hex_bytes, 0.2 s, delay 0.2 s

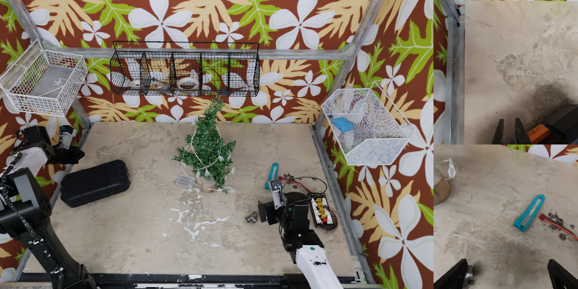R 202 781 394, -14 57 81, 96 -11 25, 91. L -553 781 594, 14 77 63, 99 -8 -12, 9. Camera 877, 0 77 64, 100 0 0

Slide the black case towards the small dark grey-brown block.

7C779E7DC8887917B10227687DA8B57AC7377FDE89
